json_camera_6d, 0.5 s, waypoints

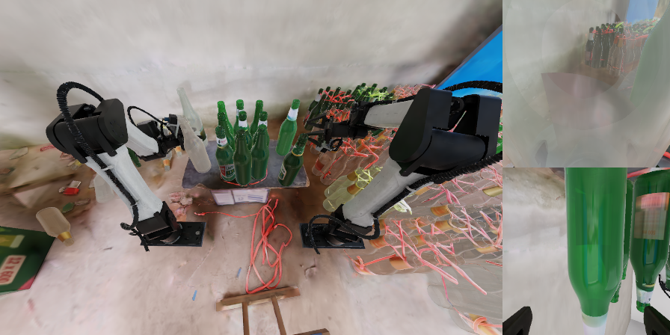R 235 -161 586, -89 -15 43, -39 75 -54, 91. L -257 -161 662, 82 -40 41, 57 67 -49, 65. Camera 784, 0 -56 -83
{"right": {"position": [0.235, -0.161, 0.586], "rotation": [0.241, 0.646, 0.724, -0.389, 0.748, -0.538], "gripper": 0.091}, "left": {"position": [-0.257, -0.161, 0.662], "rotation": [0.076, -0.629, -0.774, 0.567, 0.666, -0.485], "gripper": 0.065}}

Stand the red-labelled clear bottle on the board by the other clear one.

{"right": {"position": [0.235, -0.160, 0.586], "rotation": [0.240, 0.645, 0.726, -0.389, 0.749, -0.537], "gripper": 0.092}, "left": {"position": [-0.251, -0.147, 0.680], "rotation": [0.072, -0.617, -0.784, 0.535, 0.687, -0.491], "gripper": 0.024}}
